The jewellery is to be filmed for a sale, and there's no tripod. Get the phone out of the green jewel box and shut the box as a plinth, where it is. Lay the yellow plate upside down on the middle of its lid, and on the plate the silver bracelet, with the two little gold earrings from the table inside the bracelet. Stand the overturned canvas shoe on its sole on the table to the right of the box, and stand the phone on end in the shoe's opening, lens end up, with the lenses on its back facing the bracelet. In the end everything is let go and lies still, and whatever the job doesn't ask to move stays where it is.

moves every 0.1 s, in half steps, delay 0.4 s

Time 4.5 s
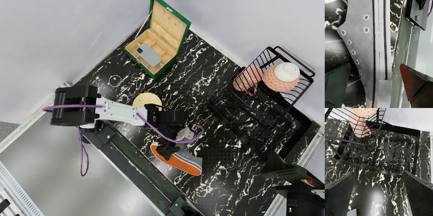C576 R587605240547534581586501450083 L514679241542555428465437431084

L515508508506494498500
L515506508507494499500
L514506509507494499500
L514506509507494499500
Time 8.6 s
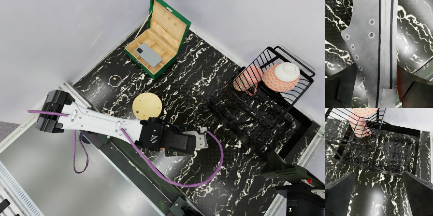C576 R587605240547534581586501450083 L518663256548587507510502401061

L486448584598470496490
L485442586604476496490
L484454578597482495490
L486464569587488495490
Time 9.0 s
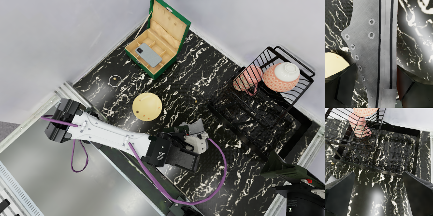C576 R587605240547534581586501450083 L517663262540581543521537410061

L491478553564492491490
L496488541546496489490
L497490530533498486490
L494494527529498488490
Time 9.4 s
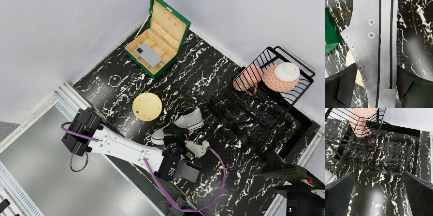C576 R587605240547534581586501450083 L516664268533561572524568431061

L496490522525498489490
L497486521525500489490
L496478522523500490490
L494472521525500492490
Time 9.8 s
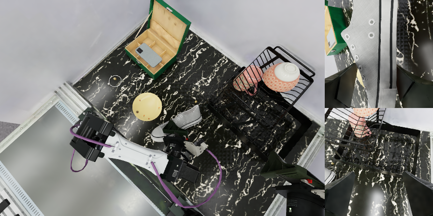C576 R587605240547534581586501450083 L515667271532554578525574438061

L494468521525500492490
L494468521525500492490
L494468521525500492490
L494468521523500493490
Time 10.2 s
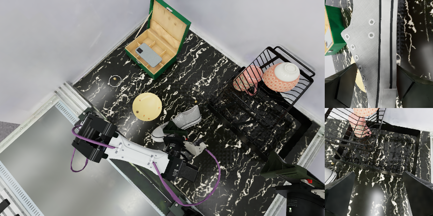C576 R587605240547534581586501450083 L516669271533554578526574438061

L497470518519500494490
L500472516516500494490
L501476513513500497490
L498482510509500498490
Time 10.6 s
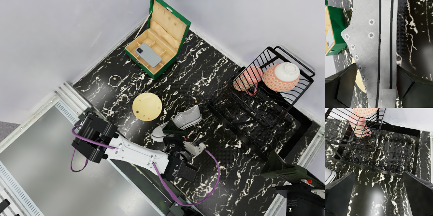C576 R587605240547534581586501450083 L515669271533550580527576441061

L498486507
L500492503
L500494500
L500496500
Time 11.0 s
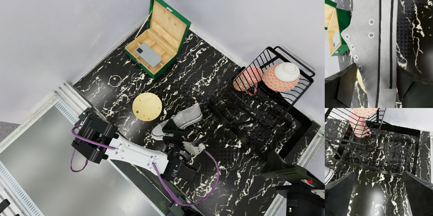C576 R587605240547534581586501450083 L515667273534545583529579446061

L501496499
hold
hold
hold
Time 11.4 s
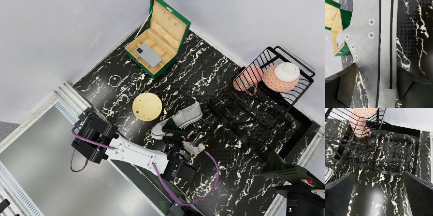C576 R587605240547534581586501450083 L515666273534543583528580447061

hold
hold
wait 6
L501510499497502497490
L500520497498504494490
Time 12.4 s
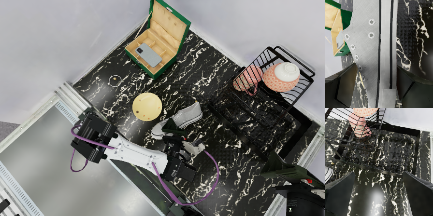C576 R587605240547534581586501450083 L515666273534543583529580447061

L499530499498504494490
L499538499498504494490
L502536496498504494490
L504534496498504494490
L506530495499504496490
L506528495
L503526495
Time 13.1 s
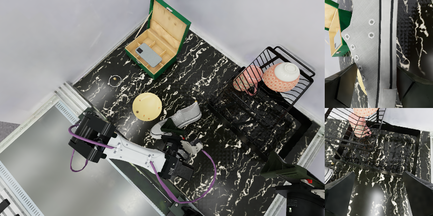C576 R587605240547534581586501450083 L514669274536544582530579446061

L502526496
L500526497
L497524497
L497522497
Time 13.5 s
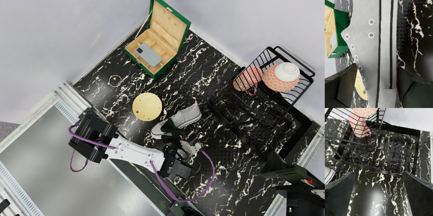C576 R587605240547534581586501450083 L515671273538544582531577445061

L496522498
L497520497
L497520497
L497520497
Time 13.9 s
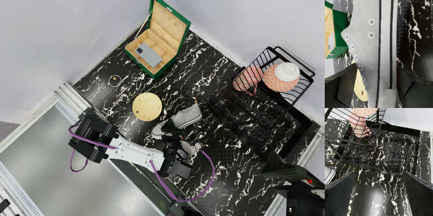C576 R587605240547534581586501450083 L515672273538543581532577444061

L499516499
L500514500
L499512501
L499510501
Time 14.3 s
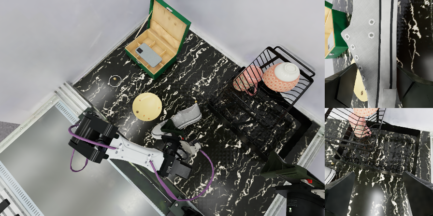C576 R587605240547534581586501450083 L515673273539543581532577444061

L497506503
hold
hold
hold
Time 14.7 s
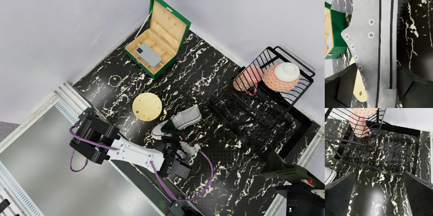C576 R587605240547534581586501450083 L515674273539543581530577444061

L503498495500500500523
L508498488500500500523
L514500477500500500521
L519506464
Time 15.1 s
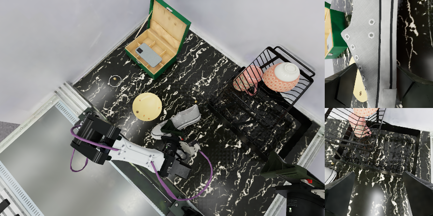C576 R587605240547534581586501450083 L515675273538543581530578444061

L522508459
L521510457495498497500
L520510459492496497500
L517510459492496497500
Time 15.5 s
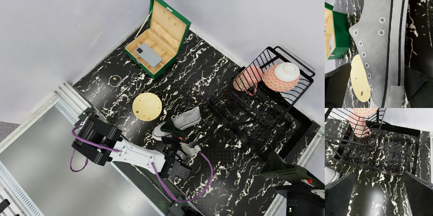C576 R587605240547534581586501450083 L516674271539541582528580447083

L517498459493496498500
L515488457492496499500
L511472464493496501500
L506466471493496501500
